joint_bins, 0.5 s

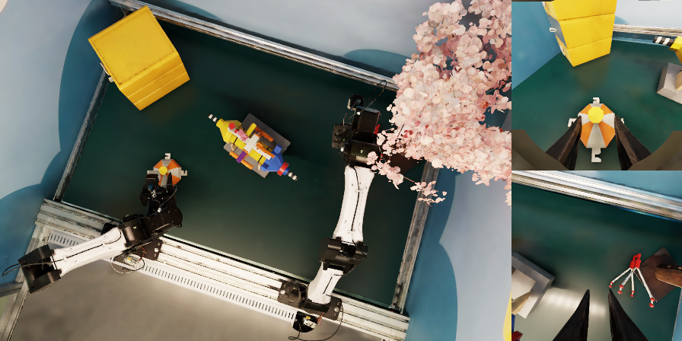R joints 6 126 127 -65 -3 -6, 525 -241 179, 44 10 -89, 23 -97 0, 25. L joints -48 47 13 -15 -55 -44, 229 259 92, 86 27 -43, 30 -95 0, 47. Camera 173 -67 1404, 12 4 -99, 30 -95 0

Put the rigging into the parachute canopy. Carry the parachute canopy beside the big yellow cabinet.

113 139 123 147 139 154 74 128 128 128 128 128 128 134
